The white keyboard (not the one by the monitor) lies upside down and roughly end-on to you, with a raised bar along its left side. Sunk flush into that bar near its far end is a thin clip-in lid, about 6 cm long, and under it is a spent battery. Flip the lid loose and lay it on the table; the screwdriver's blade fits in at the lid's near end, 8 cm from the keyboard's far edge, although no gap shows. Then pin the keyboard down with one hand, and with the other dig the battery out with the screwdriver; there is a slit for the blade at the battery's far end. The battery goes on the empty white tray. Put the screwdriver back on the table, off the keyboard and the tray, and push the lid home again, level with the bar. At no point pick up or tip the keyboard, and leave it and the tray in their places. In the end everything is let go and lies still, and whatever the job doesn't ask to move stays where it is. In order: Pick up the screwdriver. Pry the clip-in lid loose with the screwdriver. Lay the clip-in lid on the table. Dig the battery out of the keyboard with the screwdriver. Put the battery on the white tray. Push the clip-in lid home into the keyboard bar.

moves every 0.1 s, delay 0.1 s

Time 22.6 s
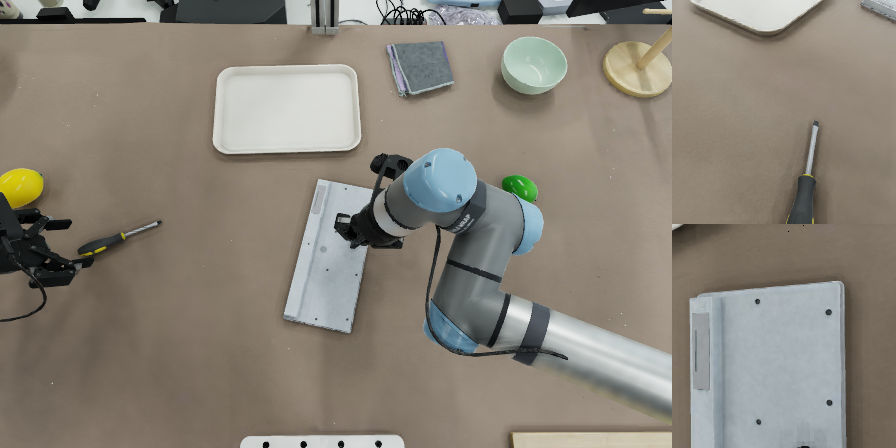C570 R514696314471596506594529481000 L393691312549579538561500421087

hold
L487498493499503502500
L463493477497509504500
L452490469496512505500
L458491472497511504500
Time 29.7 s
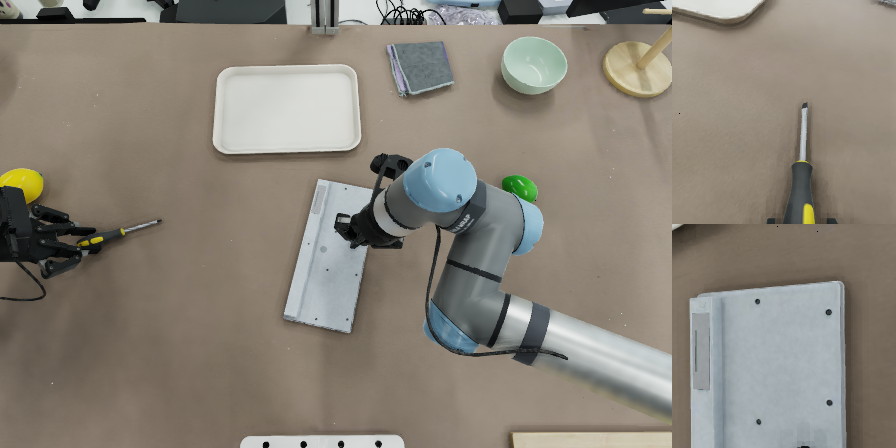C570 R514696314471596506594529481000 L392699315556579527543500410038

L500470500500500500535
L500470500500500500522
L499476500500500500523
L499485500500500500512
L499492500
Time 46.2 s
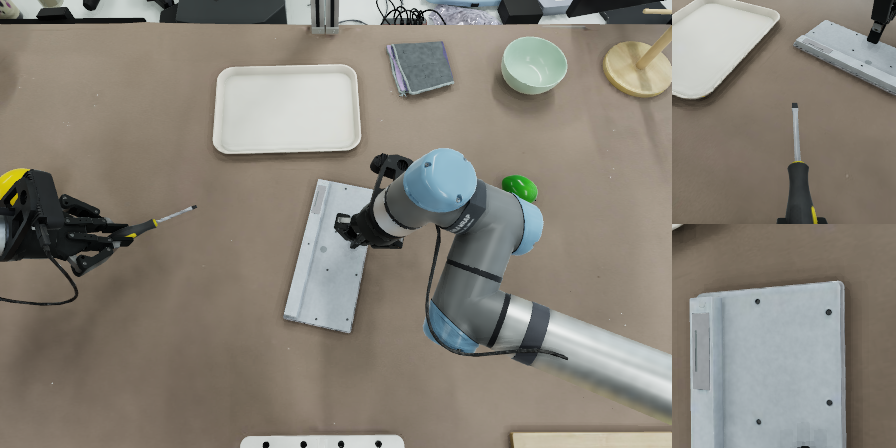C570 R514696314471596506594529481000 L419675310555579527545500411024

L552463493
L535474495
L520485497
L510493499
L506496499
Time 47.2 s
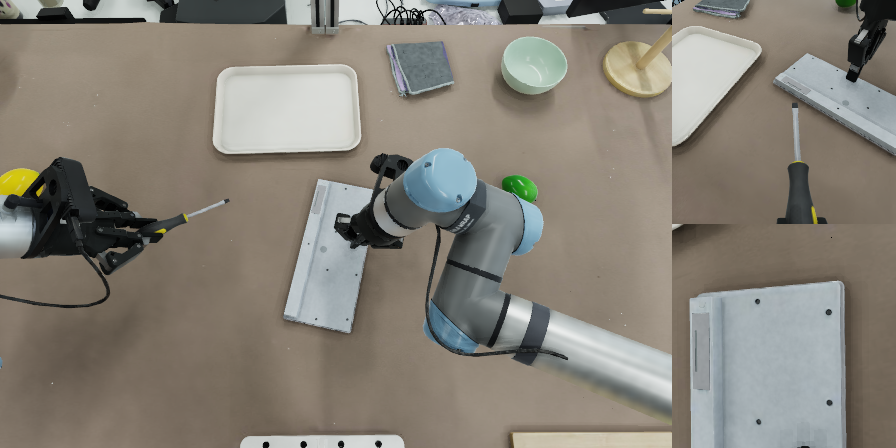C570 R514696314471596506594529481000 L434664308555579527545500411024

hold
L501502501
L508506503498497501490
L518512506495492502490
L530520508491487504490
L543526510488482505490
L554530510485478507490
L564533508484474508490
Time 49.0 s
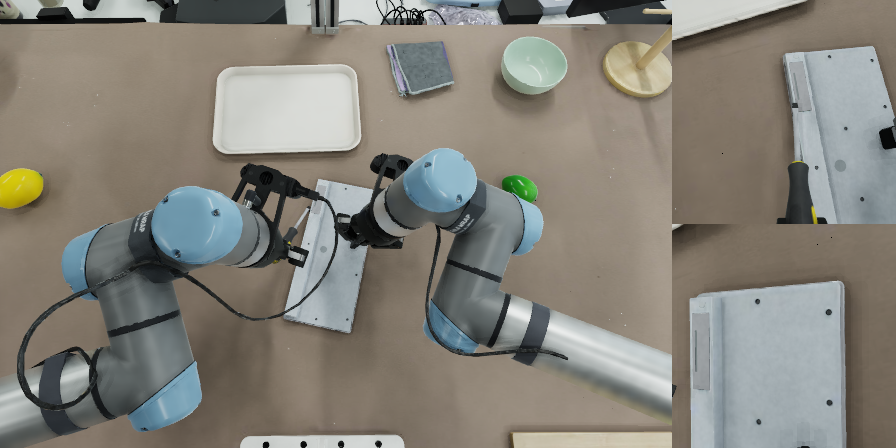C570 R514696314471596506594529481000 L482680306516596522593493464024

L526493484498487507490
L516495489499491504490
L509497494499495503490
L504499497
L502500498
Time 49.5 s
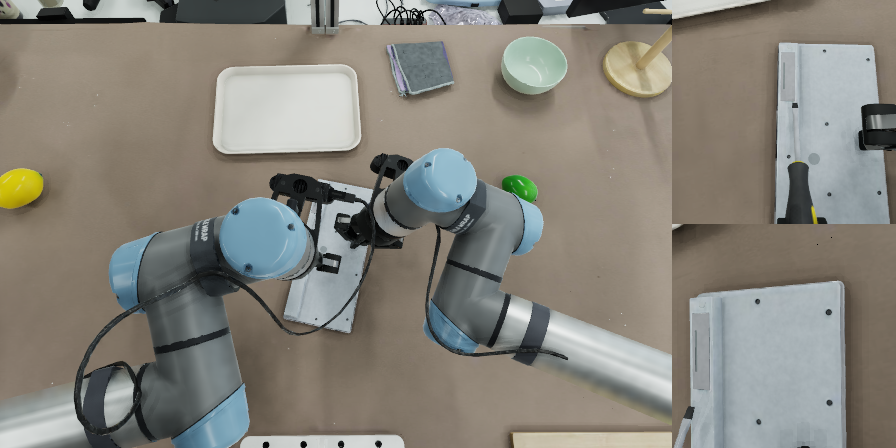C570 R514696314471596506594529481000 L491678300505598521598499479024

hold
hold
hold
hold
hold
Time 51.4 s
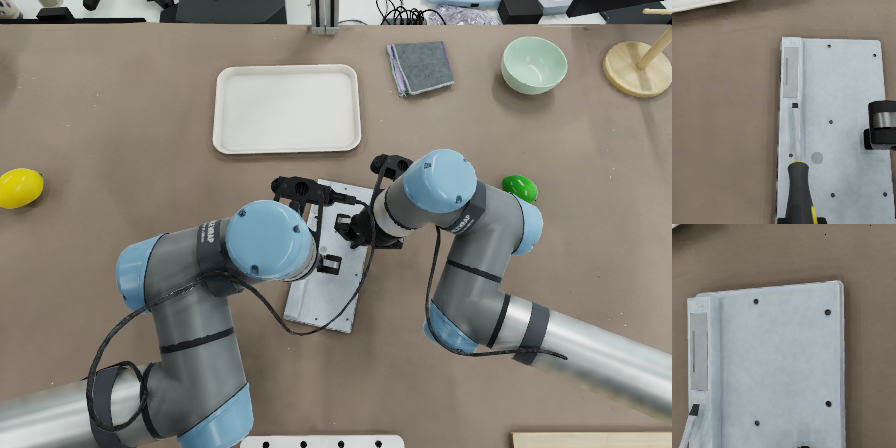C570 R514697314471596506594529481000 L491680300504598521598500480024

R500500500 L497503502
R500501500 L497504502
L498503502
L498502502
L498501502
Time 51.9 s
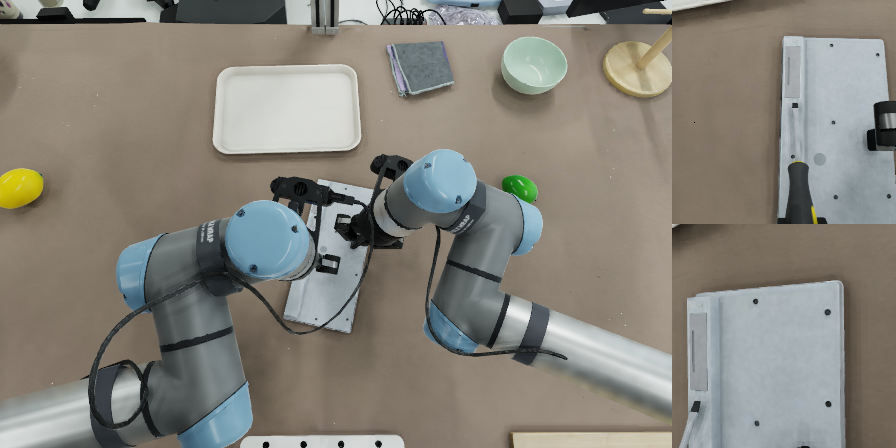C570 R514697314471596506594529481000 L490681301504598521598500480024

L498501502
L499500501
L499500501
hold
R499500500
hold
hold
hold
hold
hold
R501501500
hold
hold
hold
hold
hold
R501501500
R500502500
hold
hold
hold
hold
R500500500
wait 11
L500501501
L500502502
L501503503
L501504503
L500504504
L500504504
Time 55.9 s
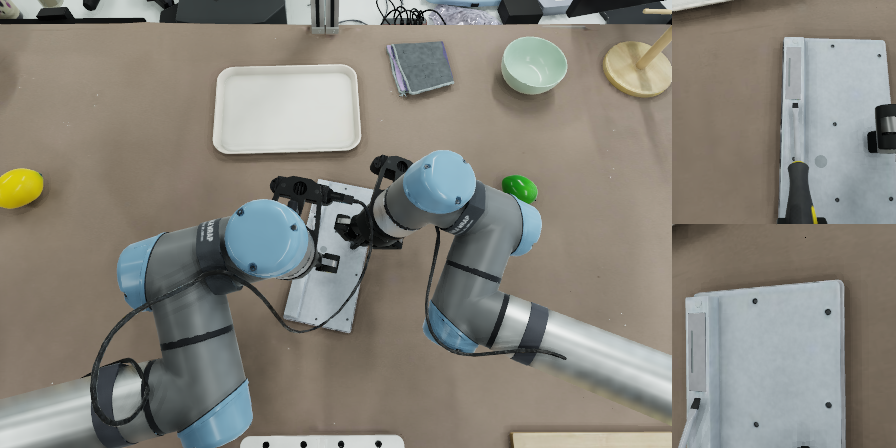C570 R514697315471596506594529481000 L490682301504598521598500480024

L500503504
L500502504
L500501504
L500500504
L500499504
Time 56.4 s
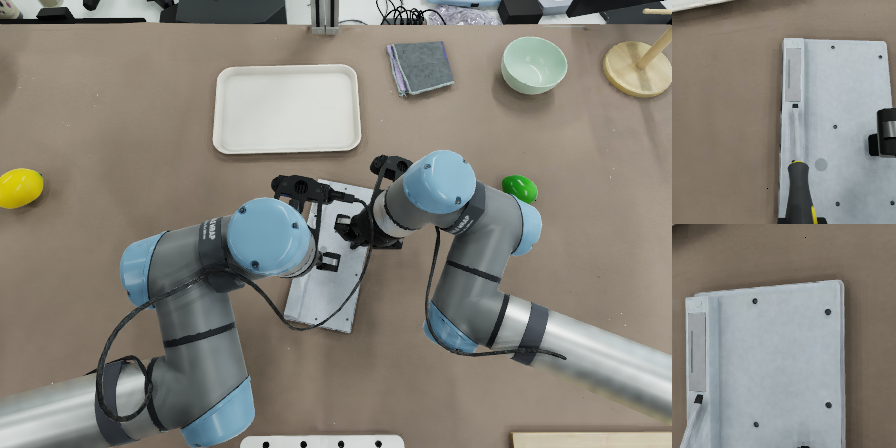C570 R514697315471596506594529481000 L491683302504598521598500480024

L500499505
L500499506
L500499506
L500499507
L500499508
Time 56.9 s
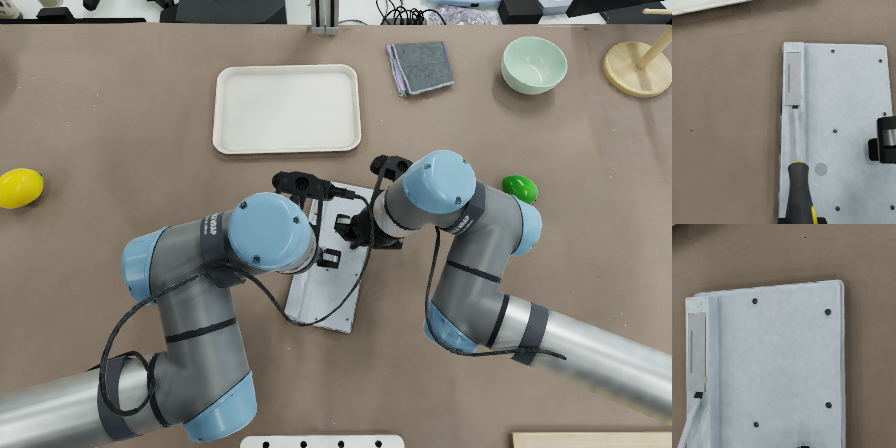C570 R514697315471596506594529481000 L491682303504598521598500480024

L500499506
L500500504
L499500499
L498500494
L497499490
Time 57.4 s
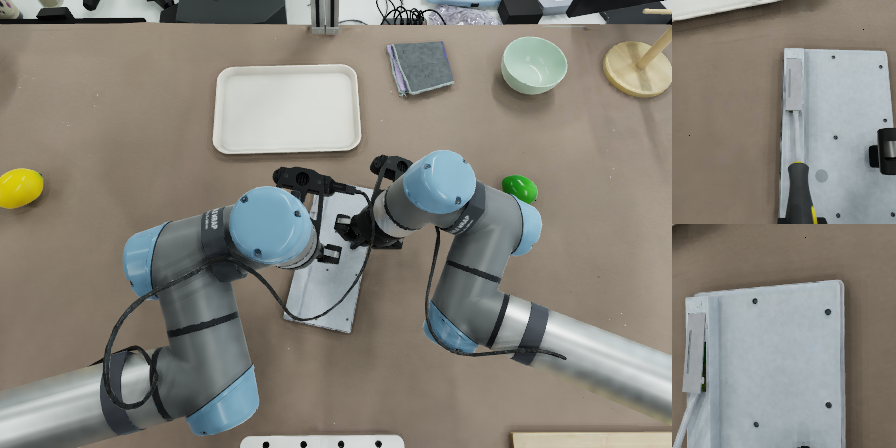C570 R514697315471596506594529481000 L491682305504598521598500480024

L497498487
L497499488
L496494490
L495489491
L491481495
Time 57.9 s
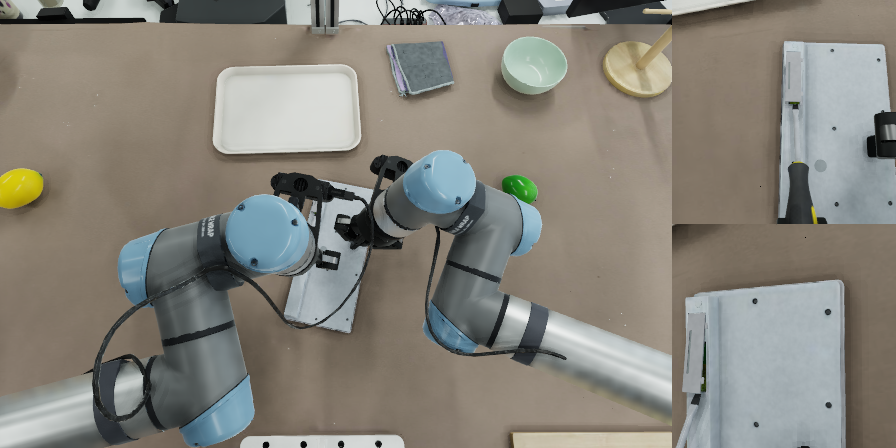C570 R514697315471596506594529481000 L490681302504598521598500480024

L488474497
L489478499
L491484500
L494490500
L496495500
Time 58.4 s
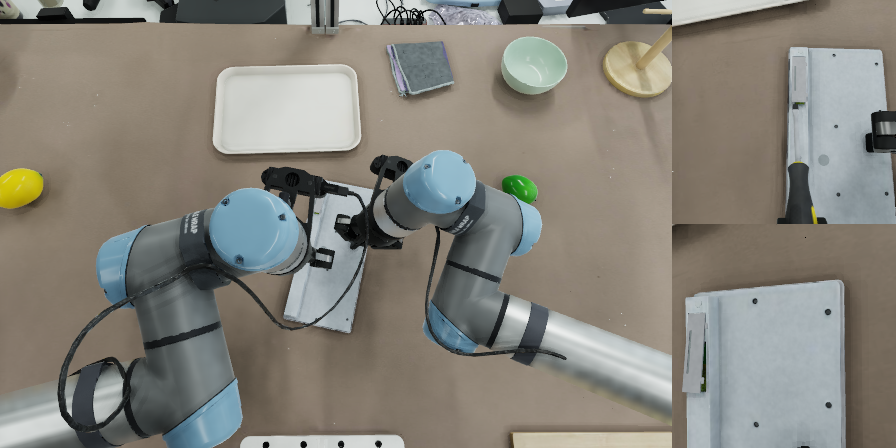C570 R514697315471596506594529481000 L488675301504598521598500480024

L497498500
L498499500
hold
hold
hold
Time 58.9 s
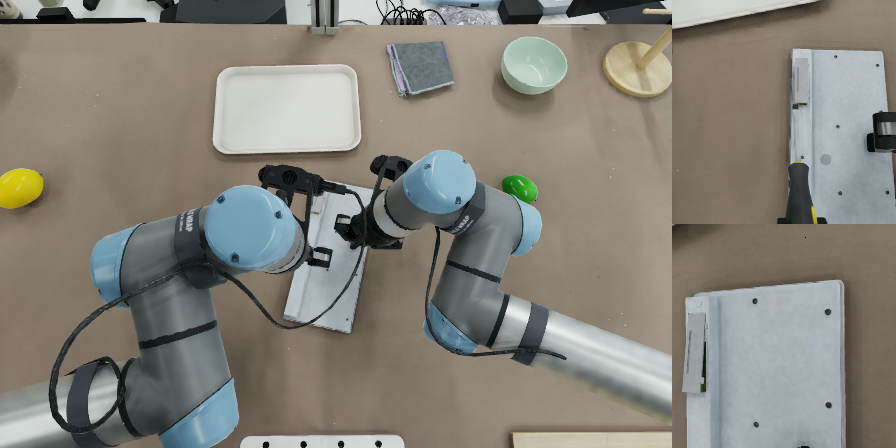C570 R514697315471596506594529481000 L487674301504598521598500480024

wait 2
L494500506502500499490
L478499522505500497490
L454496545511500494490
L426488567517499491490
L399477583522499489490
L414478568519499490490
L400467569521499490490
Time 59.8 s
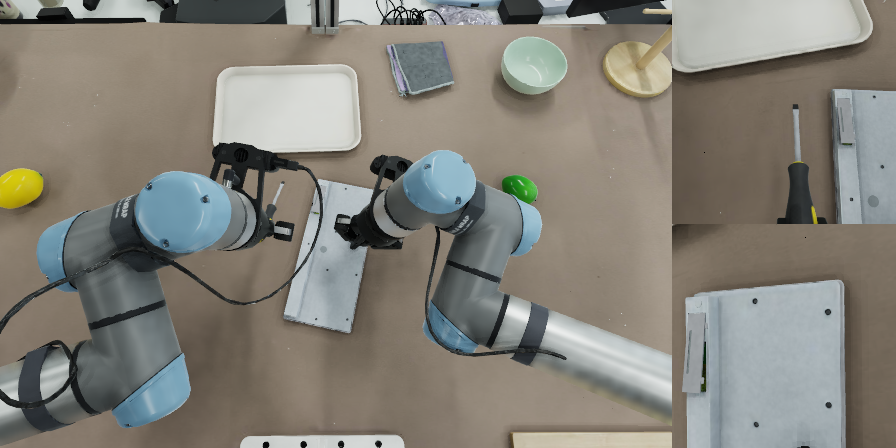C570 R514697315471596506594529481000 L471672315510594533598496481024

L393456564523499490490
L414462549518499492490
L410455545519499492490
L417455536518499493490
L430460528515499494490
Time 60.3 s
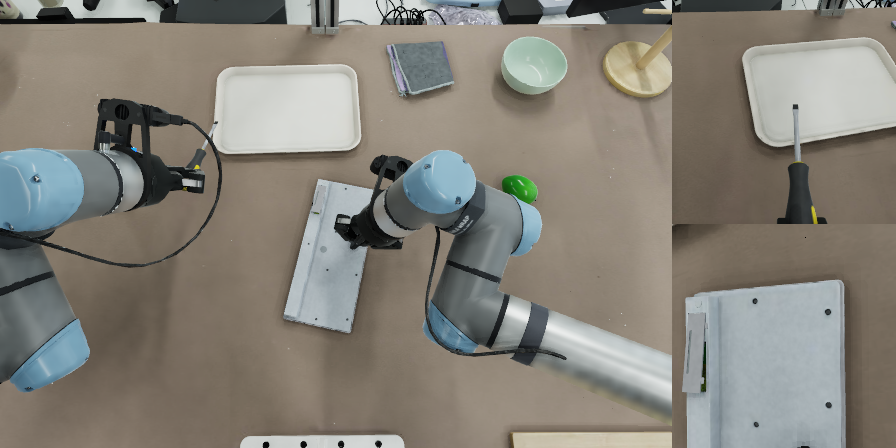C570 R514697315471596506594529481000 L443662333518584551598491480024

L449470518511499496490
L469480510507500498490
L484489505504500499490
L493494503
L497497502
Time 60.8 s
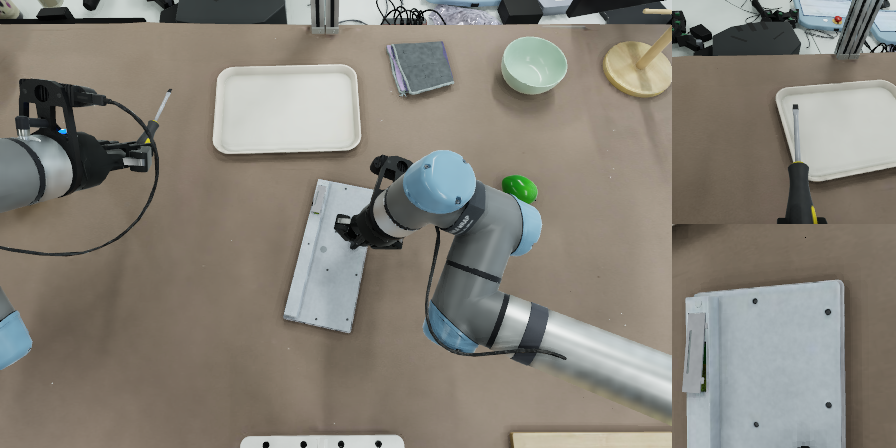C570 R514697315471596506594529481000 L428653339521577560597490480024

L499498501
hold
hold
R500497500500500500532 L501500500505517513490
R500494500500500500532 L501500500509534527490
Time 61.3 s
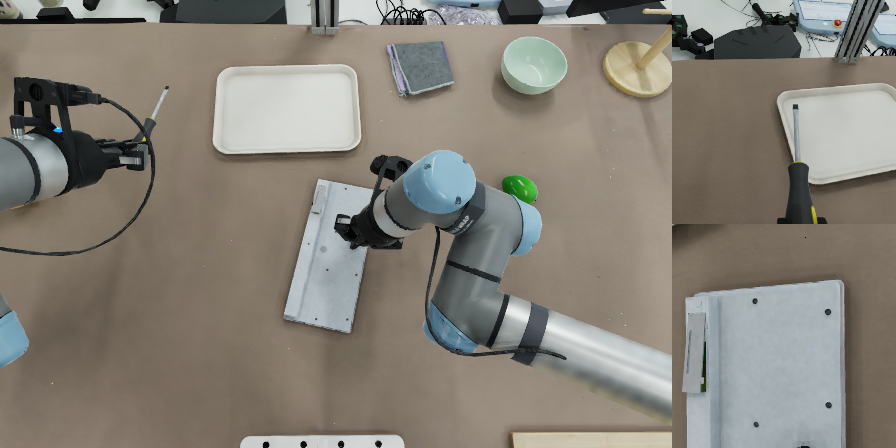C570 R514697315471596506594529481000 L428653339521577561597490479024

R500491500500500500532 L501501500513550540490
R500488500500500500532 L500501500516561549490
R500487501500500500522 L500501500518567553490
R500486502500500500508 L500501500519570555490
R500485502 L500501500519571557490
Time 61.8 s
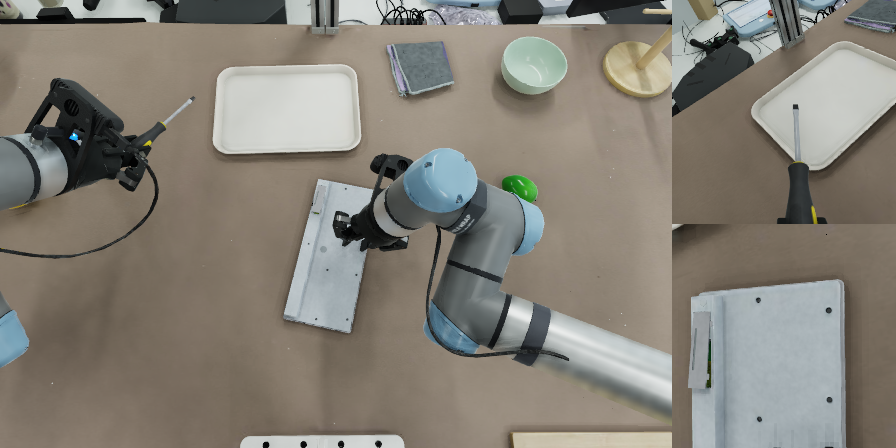C570 R514695314471596506594529481032 L428652339521577561572530438024

R499486502 L501501500520573557490
R499489502 L500502499515557546490
R499489503 L500502499515556545490
R499490503 L500502499514554543490
R498490503 L500502499513548538490
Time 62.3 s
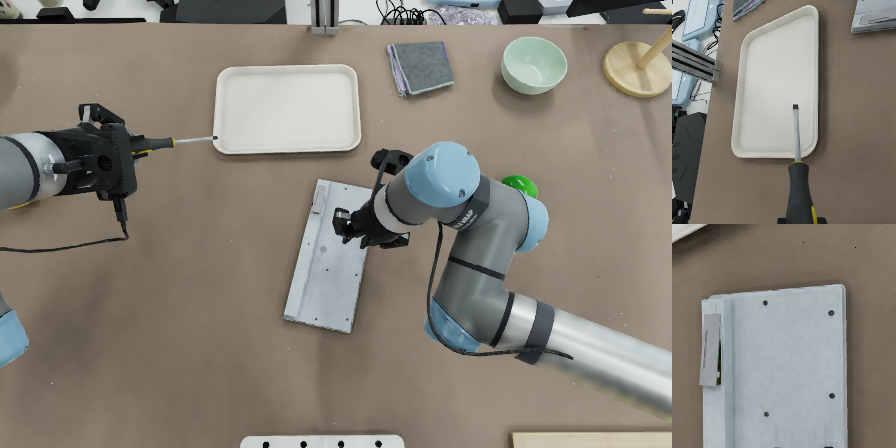C570 R514693314471596505594529481032 L428652339521576561506561421024

R497490503 L500502499512545536490
R496491504 L500502500511542533490
R496491504 L500502500510540532490
R496492504 L501502499509536529490
R496492504 L500502500509533526490
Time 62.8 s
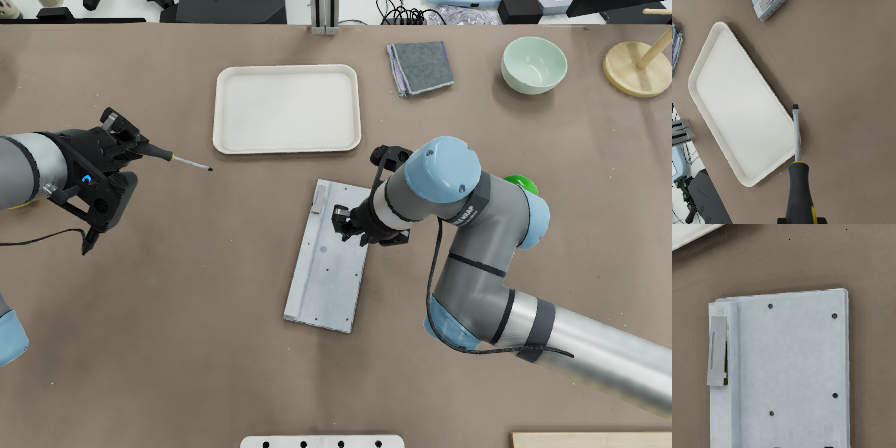C570 R513690315472596505594529481032 L428652339521576561442560445024

R496492504 L500502500508530524490
R497493504 L500501500507528522490
R497493504 L500501499507526521490
R497493504 L500502499506525520490
R497494504 L500502499506522518490
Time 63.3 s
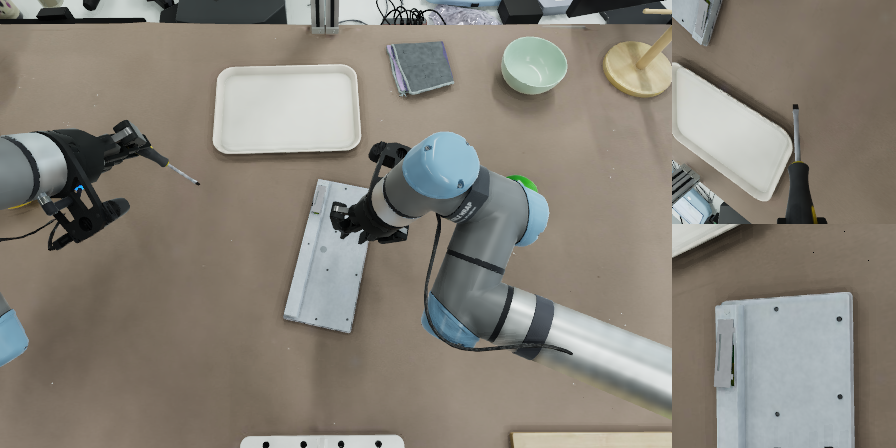C570 R513689316472596505594529481032 L428652339521576561415545472024

R497494503 L500502499506522518490
R497494503 L500501499506522518490
R497494503 L500501499506522518490
R496494504 L501502499506523519490
R496494504 L501502499506523519490
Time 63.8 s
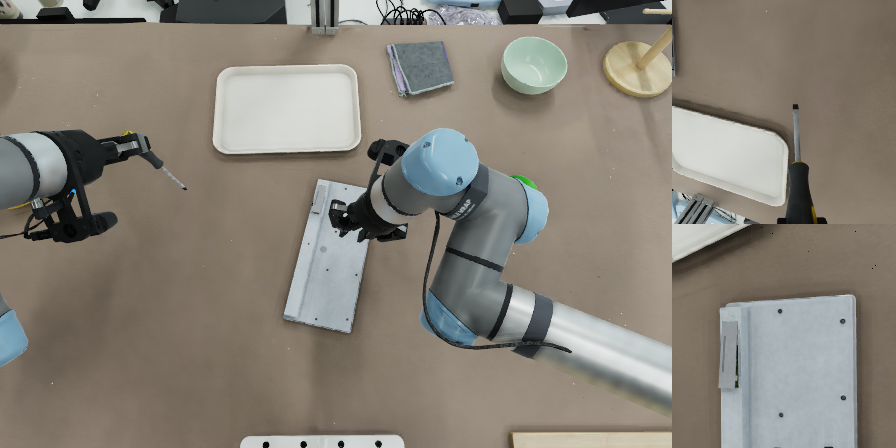C570 R512688316472596505594529481032 L427652339521576561404529496024

R496494504 L501502499506523519490
R497495503 L501502499504519515490
R498496503 L501502499503513510490
R499496502 L501501499501508506490
R499497502 L501501499500504503490
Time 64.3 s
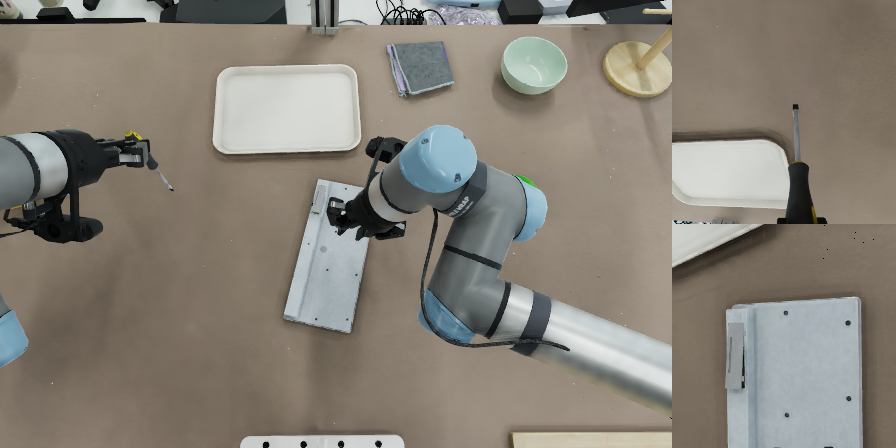C570 R511687317471596505594529481032 L427652339521576561402513517024

R499497502
R499497502
R499498501
hold
hold
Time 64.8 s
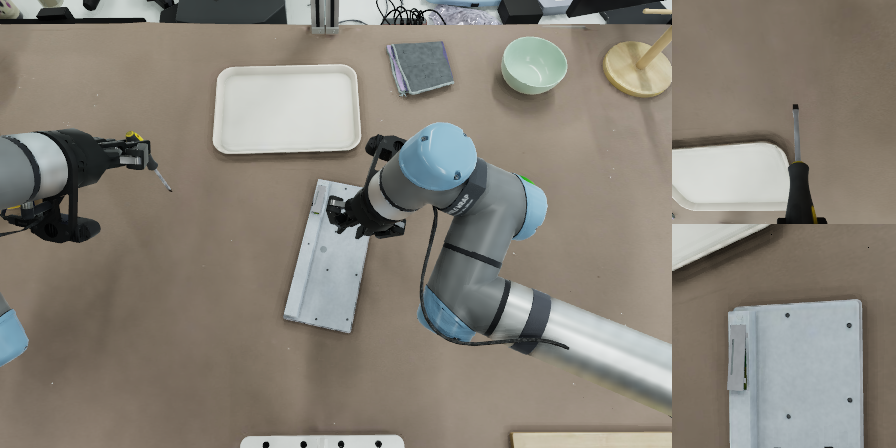C570 R511687317471596506594529481032 L428653339521577561403510520024

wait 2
R496504505500500497500
R484512519499500491500
R470519534497500483500
R459519545496500476500
R454513547495500473500
R460505539495500476500
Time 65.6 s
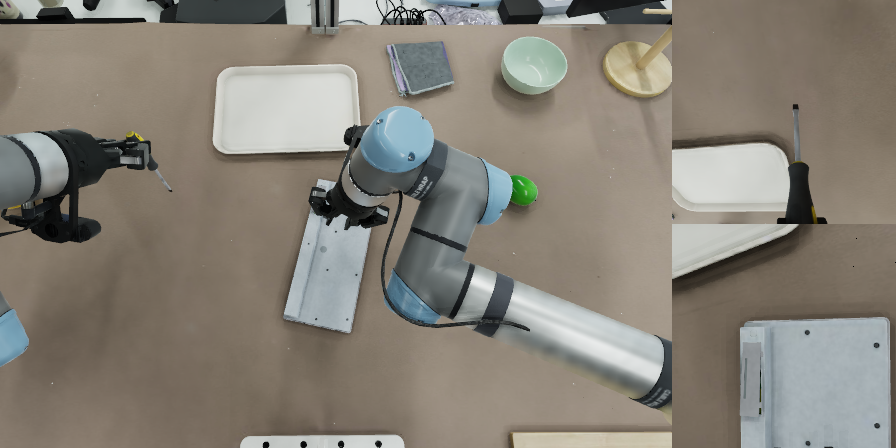C570 R505690324482598504596518480032 L428653339521577560403510520024

R472500526496500483500
R484498515497500490500
R492499508498500494500
R497500504
R499501502
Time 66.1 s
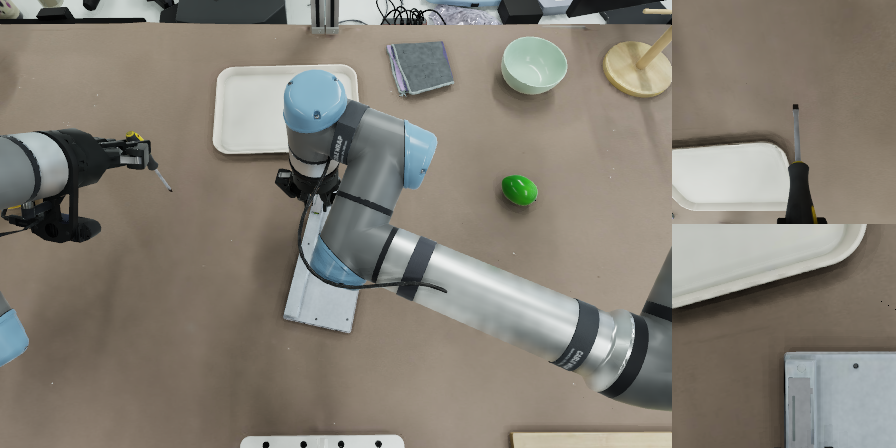C570 R496691331499600500598501480032 L428653339521577561403511520024

hold
hold
hold
hold
hold
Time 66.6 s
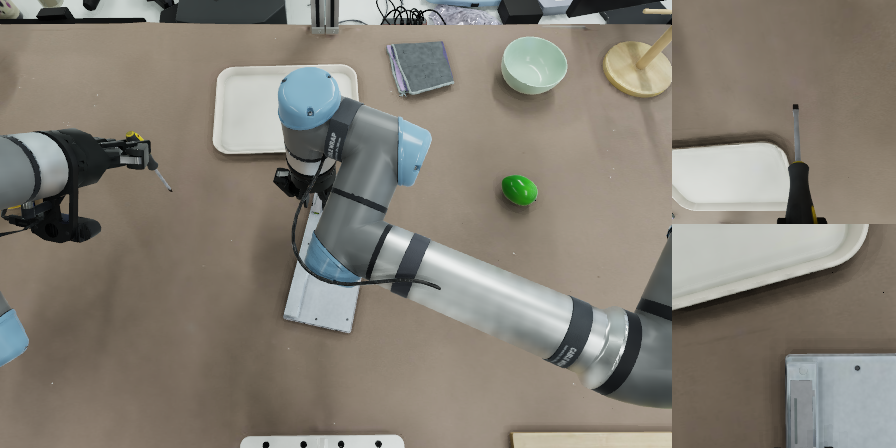C570 R496691332501600500598499480032 L428653339521577561403510520024

hold
R500504500
R500511500
R501515500
R501514500
R500511499
R500508498
R499505498
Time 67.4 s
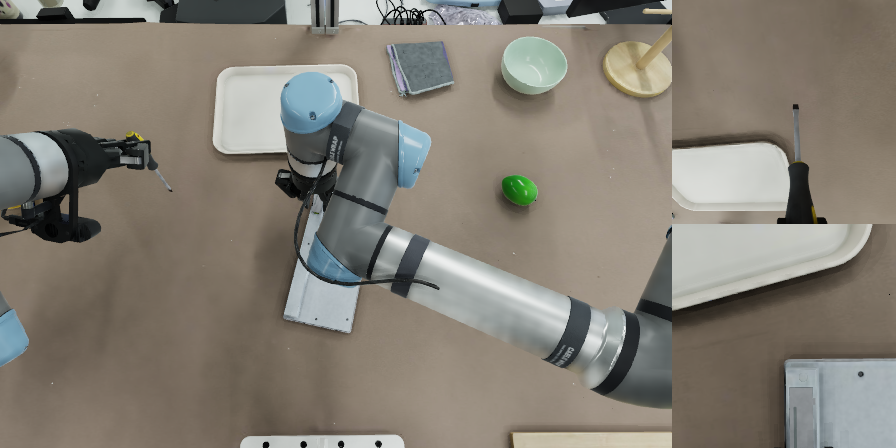C570 R496694333500600500598500480032 L428653339521577561403510520024

R499503498
R499502497
R499501498
R499501498
hold
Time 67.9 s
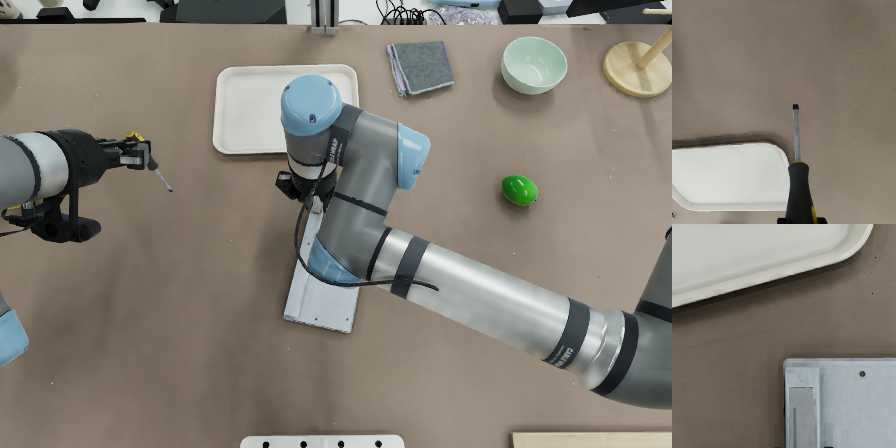C570 R496695332501600500598499480032 L428653339521577560403510520024

hold
hold
R500499500500500500468
R500499501500500500468
R500499500500500500468
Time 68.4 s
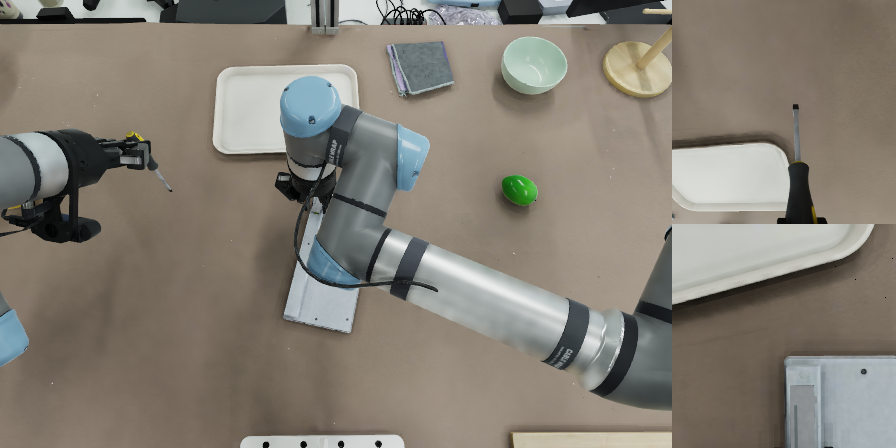C570 R496695332500600500598499480032 L428653339521577560403510520024

hold
R500499500500500500478
R500499500500500500485
R500499501500500501485
R500500501500500501485
R500496501
R501493501
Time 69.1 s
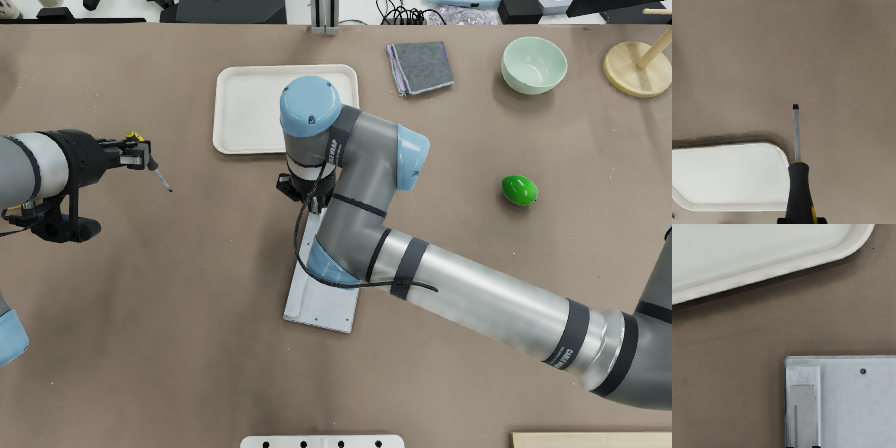C570 R496695332500600500598500480015 L428653339521577560403510520024

R501490501
R501488500
R497490498502500499490
R493493496
R489497494503500499490
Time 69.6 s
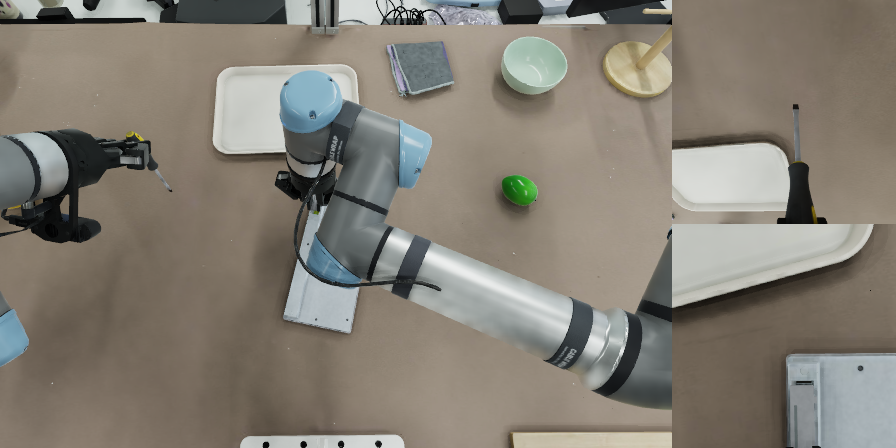C570 R496692332499600500598501480015 L428653339521577560403510520024

R484500490504500499490
R481500489504500499490
R480501489504500499490
R479501488504500499490
R479502488504500499490
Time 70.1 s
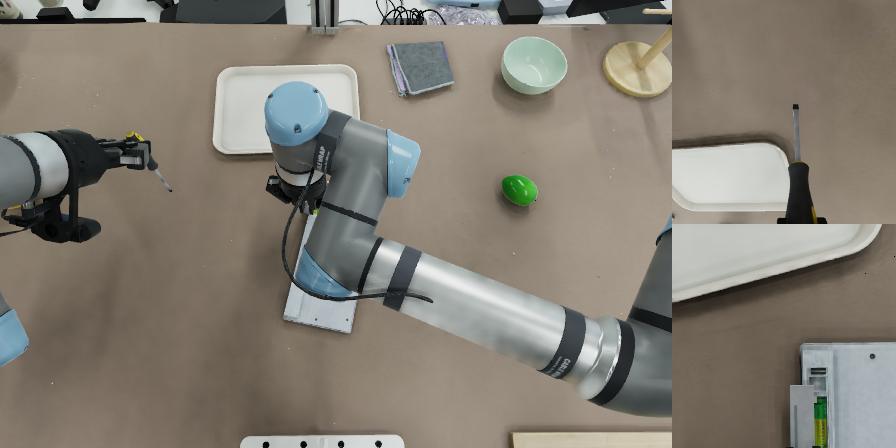C570 R492691329501600504598500480015 L428653339521577560403510520024

R480502488504500499490
R481503489504500499490
R485502491503500499490
R486503492503500499490
R487504492
